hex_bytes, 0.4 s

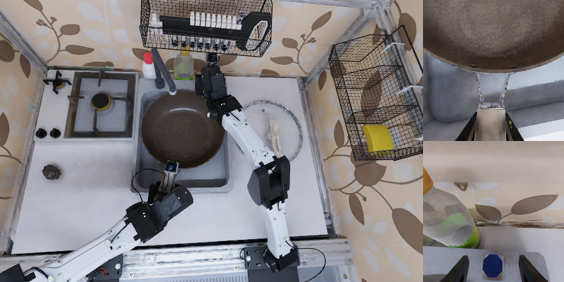R 69 703 503, -9 51 86, 100 1 9, 56. L -47 761 108, 10 80 60, 99 0 -17, 28. Camera 862, 11 94 33, 99 -12 0

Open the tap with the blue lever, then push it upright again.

8057FD80180080080068B800800800800800800FFF
